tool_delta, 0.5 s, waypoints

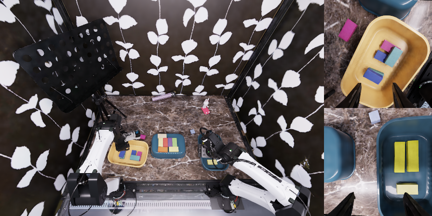R 266 767 288, -7 91 41, 100 9 -3, 72. L -202 763 318, 20 98 7, 34 0 -94, 50. Camera 899, 1 78 62, 100 -2 0

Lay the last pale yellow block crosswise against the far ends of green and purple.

R459580513498500493501 L500500500500500500499
